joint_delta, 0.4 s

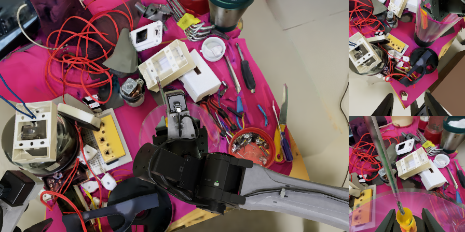R joints 62 120 107 -42 48 47, 348 4 202, 83 -1 -56, -2 -100 -1, 38. L joints -27 67 95 -84 11 15, 200 255 335, 39 -40 -83, -71 -71 1, 44. Camera 142 48 863, 31 -7 -95, -21 -98 0

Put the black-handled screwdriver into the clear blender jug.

R503498541445498508499 L500500500500500500501
